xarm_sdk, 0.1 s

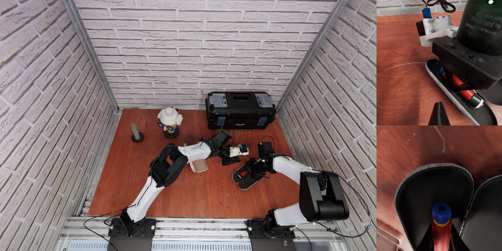R 264 -248 29, 19 31 -93, -76 -55 -34, 18. L 307 -203 79, -8 -81 -58, -100 10 0, 0. Camera -116 73 900, 62 -1 -78, 1 -100 2
right.set_servo_cartesian([264.3, -248.3, 29.3, -159.9, 7.4, -51.2])
right.set_gripper_position(169)
left.set_servo_cartesian([306.5, -203.3, 78.8, -179.5, -54.5, -96.0])
left.set_gripper_position(0)

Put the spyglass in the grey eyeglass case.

right.set_servo_cartesian([263.9, -247.4, 29.0, -159.8, 7.5, -51.3])
right.set_gripper_position(36)
left.set_servo_cartesian([306.5, -203.3, 78.8, -179.6, -54.5, -95.8])
